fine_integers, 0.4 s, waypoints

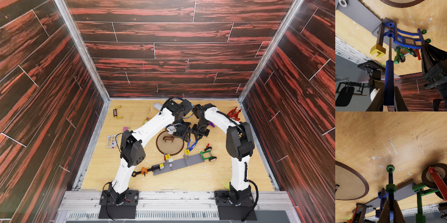R 313 -139 88, -25 12 -96, -48 -88 1, 7. L 252 -58 205, -25 -43 -87, 87 -50 0, 13. Camera -114 51 911, 62 0 -78, 0 -100 0
31335,-13901,8850,-29651,7543,4188,746,25214,-5801,20453,24355,14059,-6442,1290

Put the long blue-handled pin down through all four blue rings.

31315,-13935,9024,-29636,7538,4127,0,25190,-5753,19960,24373,14087,-6486,0
